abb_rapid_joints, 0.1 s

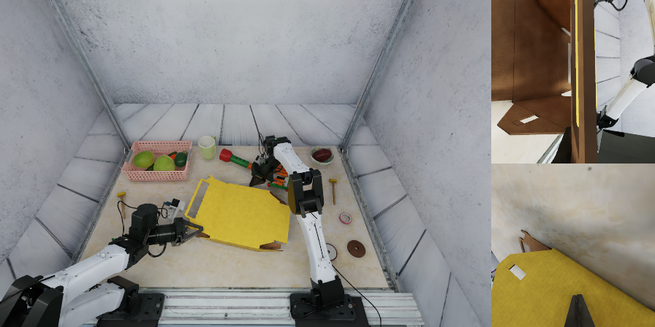R joints 14 149 135 -78 -37 14, 455 -85 62, -16 58 -80, -6 -81 -58, 0. L joints -20 59 16 13 47 -55, 207 97 138, 30 -89 -35, -8 -39 92, 2. Camera -145 -56 875, 66 0 -75, 0 -100 1
T_ROB_R: MoveAbsJ [14.2,148.8,135.5,-77.8,-37.2,14.2], vmax, fine, tool0;
T_ROB_R: g_MoveTo 0.0;
T_ROB_L: MoveAbsJ [-20.3,59.1,15.5,12.5,46.6,-54.7], vmax, fine, tool0;
T_ROB_L: g_MoveTo 2.3;

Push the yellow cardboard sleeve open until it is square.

T_ROB_R: MoveAbsJ [15.9,152.1,137.6,-77.3,-33.7,23.1], vmax, fine, tool0;
T_ROB_L: g_MoveTo 0.0;
